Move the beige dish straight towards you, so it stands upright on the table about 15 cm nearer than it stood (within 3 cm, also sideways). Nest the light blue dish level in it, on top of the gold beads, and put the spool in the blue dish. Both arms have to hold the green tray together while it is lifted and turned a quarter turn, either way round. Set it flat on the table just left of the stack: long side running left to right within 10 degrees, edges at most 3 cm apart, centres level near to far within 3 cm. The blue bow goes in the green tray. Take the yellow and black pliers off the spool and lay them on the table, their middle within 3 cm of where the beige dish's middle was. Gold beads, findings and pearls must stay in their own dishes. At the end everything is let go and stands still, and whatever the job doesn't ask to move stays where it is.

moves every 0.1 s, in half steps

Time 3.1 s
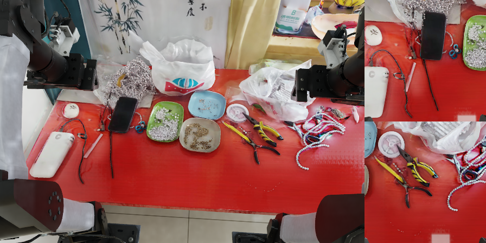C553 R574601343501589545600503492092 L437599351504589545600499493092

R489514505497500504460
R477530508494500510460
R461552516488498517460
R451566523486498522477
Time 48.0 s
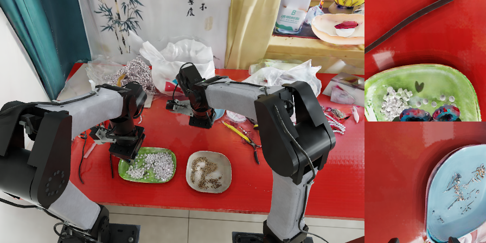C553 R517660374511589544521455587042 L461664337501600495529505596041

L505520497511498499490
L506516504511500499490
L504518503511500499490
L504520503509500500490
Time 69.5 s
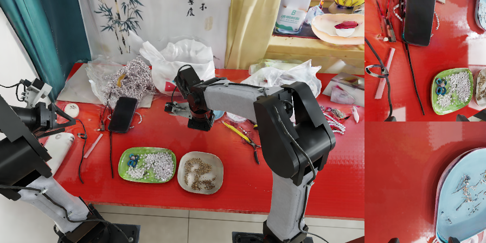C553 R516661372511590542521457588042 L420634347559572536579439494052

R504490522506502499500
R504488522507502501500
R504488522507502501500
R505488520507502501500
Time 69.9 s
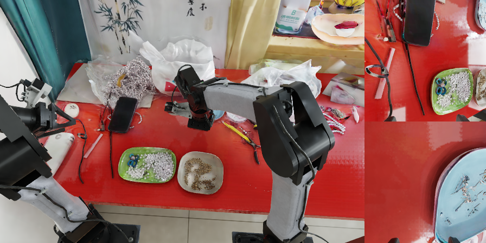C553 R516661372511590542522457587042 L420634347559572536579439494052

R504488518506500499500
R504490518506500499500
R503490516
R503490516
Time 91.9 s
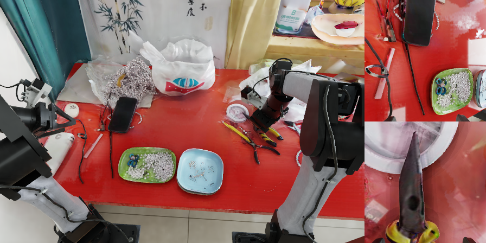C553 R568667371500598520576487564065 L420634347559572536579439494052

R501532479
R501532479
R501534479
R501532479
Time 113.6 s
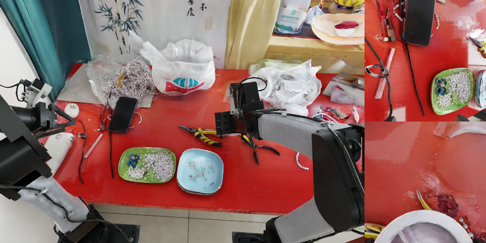C553 R538657367492578562599501512081 L420634347559572536579439494052

R452480436503474501490
R445484422503470501490
R454484435503476501490
R456486435503476501490
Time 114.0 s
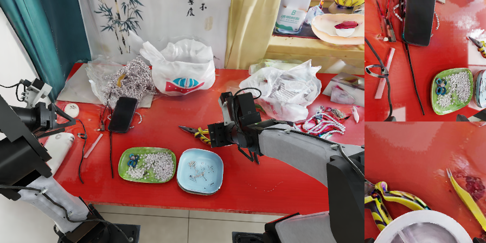C553 R531656357484578561597502524081 L420634347559572536579439494052

R455488433500474500490
R448490418500472500490
R458488434501476502490
R460490433501478502490
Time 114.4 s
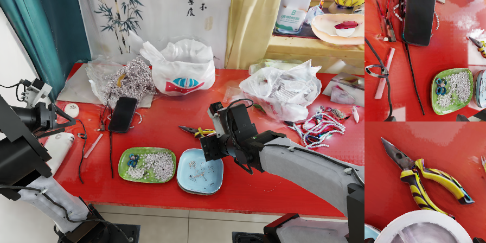C553 R523655347475578558593502537081 L420634347559572536579439494052

R460492430500478500490
R451494419500474500490
R466494437500480500490
R473502442500484500490
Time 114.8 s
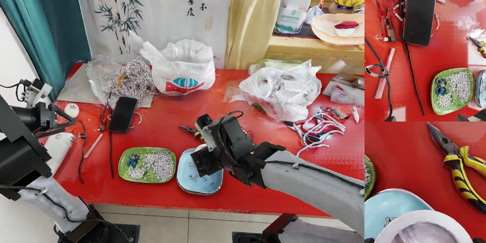C553 R515655337467577554586502550081 L420634347559572536579439494052

R477508447500486500490
R483506455500488500490
R491510471
R497516484
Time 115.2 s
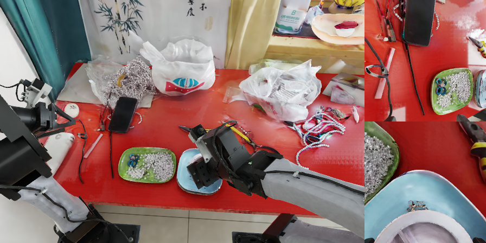C553 R512658329463579549582502558081 L420634347559572536579439494052

R498514490504504503490
R498512501506506504490
R496508511509508505490
R496510511509506505490
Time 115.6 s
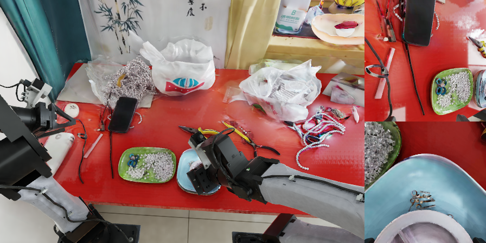C553 R512663327464580548581503558081 L420634347559572536579439494052

R496504511509506505490
R496500511509506505490
R495500513509506505490
R496504511508506503490
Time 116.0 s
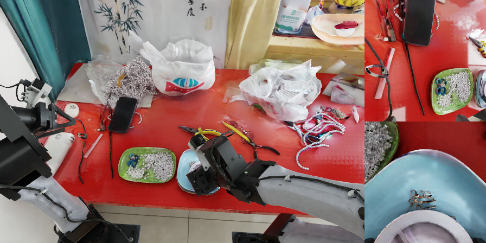C553 R512665327463579549582503558081 L420634347559572536579439494052

R498508510508506503490
R501508506505504502490
R504506503
R506506499
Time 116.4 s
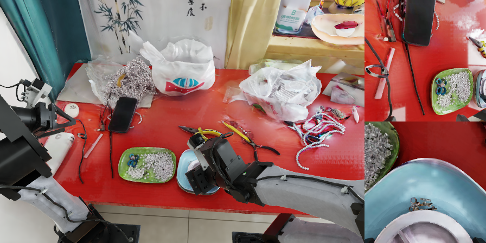C553 R511665329462577551582503557081 L420634347559572536579439494053

R507506497
R507506497
R507506497
R507506497
R507506497
R509506496
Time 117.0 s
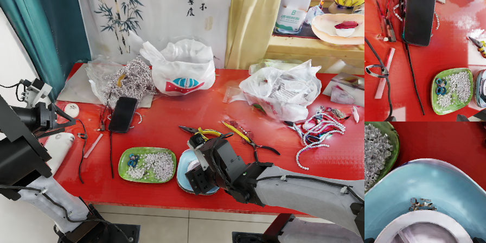C553 R510665329461577551582503557081 L420634347559572536579439494053

R509506496
R509506496
R509506496
R509506496
R509506496
R509506496
R509504496
R509506496
R507504497
R507504497
R507504497
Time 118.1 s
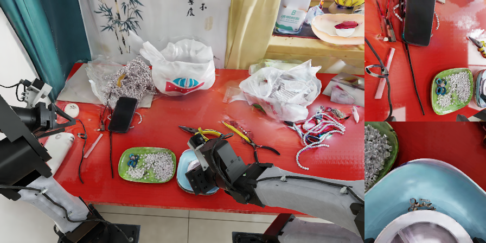C553 R511665329462576552582503557081 L420634347559572536579439494053

R507504497
R507504497
R506506495
R506504495
R506504495
R505504496
R505504496
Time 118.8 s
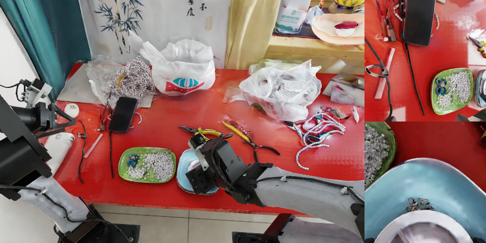C553 R511665329462576552583502556081 L420634347559572536579439494053

R504504494
R500500496
R496498497500498500490
R496498497498498501514
R496498497498498501511
R496498497498498501511
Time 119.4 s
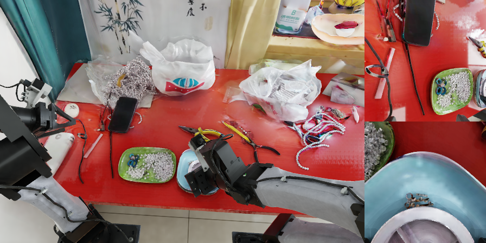C553 R512666328464577552583502556091 L420634347559572536579439494053

R492492502
R493492503
R492492502
R493476503
R493460503
R491436504
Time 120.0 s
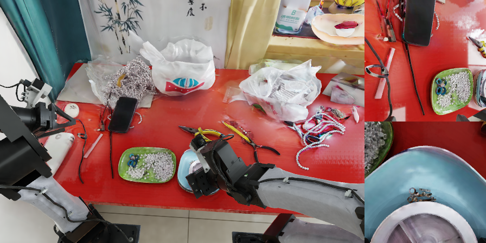C553 R513666327465579550583501556091 L420634347559572536579439494053

R485410511505498506500
R482390517501498506500
R485384516496498502500
R494382510482500491500
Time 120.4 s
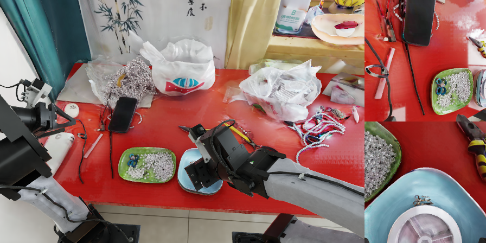C553 R512655328466580549583501556091 L420634347559572536579439494053

R502380499471498485500
R511386495465498481500
R518400487459498479500
R518428478463496482500
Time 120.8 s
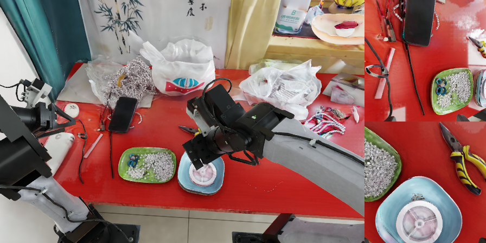C553 R513634330476589539584499554091 L420634347559572536579439494053

R512448474467496487500
R509470476477494493500
R501480484485494501500
R493484494494494505500
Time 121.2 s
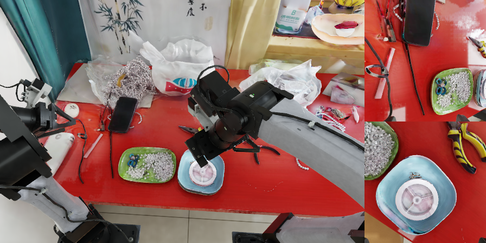C553 R516632327484595528584498554091 L420634347559572536579439494053

R486480502497494508500
R481478507501494511500
R480478509501494511500
R478476510501494513500
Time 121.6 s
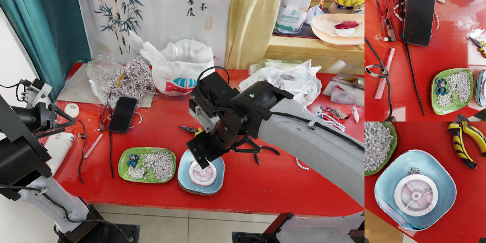C553 R517632326485595527584498554091 L420634347559572536579439494053

R478476510501494513500
R478476510501494513500
R479476512503494512500
R477476513503494512500
R481480511502496510500
R483482510502496508500
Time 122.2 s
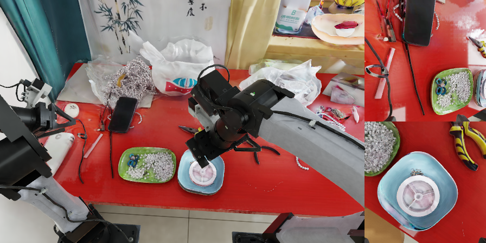C553 R516631326484595527584499554091 L420634347559572536579439494053

R485482509502496508500
R485482509502496510500
R486484509502496508500
R486484509502496508500
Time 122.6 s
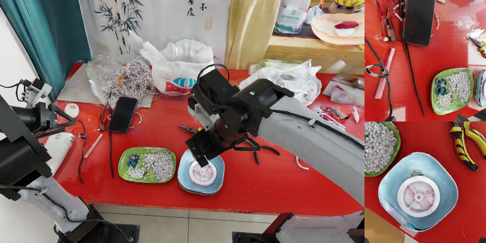C553 R516631326484595527584499554091 L420634347559572536579439494053

R486484509502496508500
R486484509502496508500
R486484509502496508500
R486484509503496507500
R486484509503496507500
R488488508503498507500
R488488508503498505500
R488490508503498505500
R488488508503498505500
R489490505503498505500
R489490505503498505500
R489490505503498505500
R489490505503498505500
R490490507503498505500
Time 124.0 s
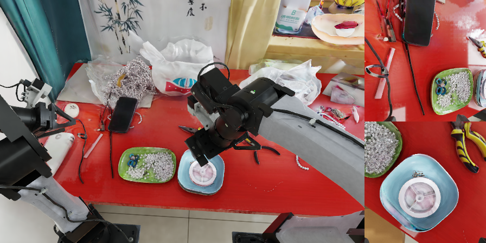C553 R516630327483595527584500555091 L420634347559572536579439494053

R490490507503498505500
R492492506
R494494505
R494494505
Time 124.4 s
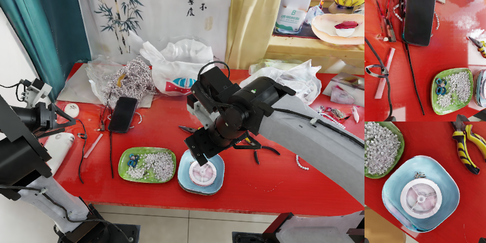C553 R515630327481595527583501555091 L420634347559572536579439494053

done
